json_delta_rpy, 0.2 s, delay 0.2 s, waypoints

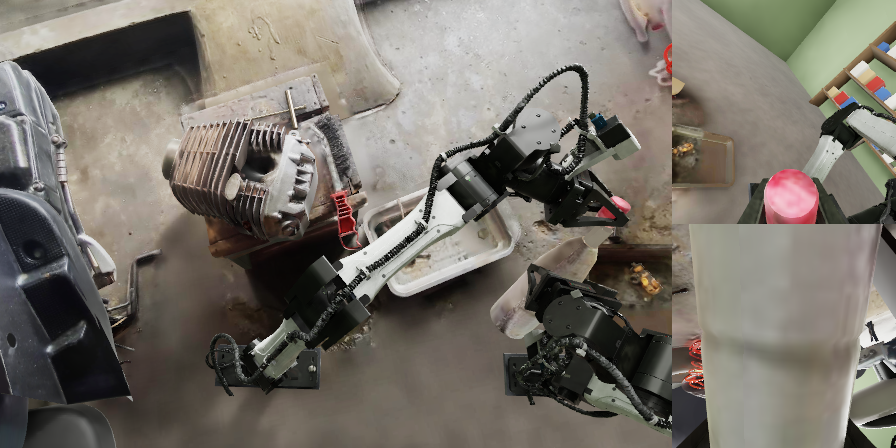R 168 -189 477, 67 5 -74, 18 96 23, 69. L 245 -232 587, -39 -92 -6, -71 26 65, 27. Camera 74 142 1228, 22 2 -98, 3 -100 -1

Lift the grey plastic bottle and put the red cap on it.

{"right": {"position": {"x": -0.4, "y": -0.3, "z": 0.4}, "rotation": {"roll": -0.3, "pitch": 0.0, "yaw": -0.3}, "grip": 0.31}, "left": {"position": {"x": -2.0, "y": -0.4, "z": -5.0}, "rotation": {"roll": 0.3, "pitch": 0.1, "yaw": 0.0}, "grip": 0.00}}
